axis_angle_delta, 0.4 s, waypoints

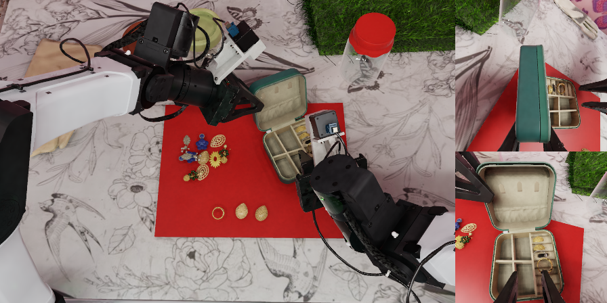R 266 -88 71, 79 27 -55, 33 -94 0, 27. L 351 4 90, 9 -79 -60, -85 -38 37, 23. Camera -1 4 720, 39 6 -92, 2 -100 -6

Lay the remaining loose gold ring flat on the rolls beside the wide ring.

right position: -4.1 6.7 0.0; rotation: 0.01 0.58 -0.82 24.2; gripper: 2.6
left rotation: -0.03 0.75 0.66 0.1; gripper: 1.1
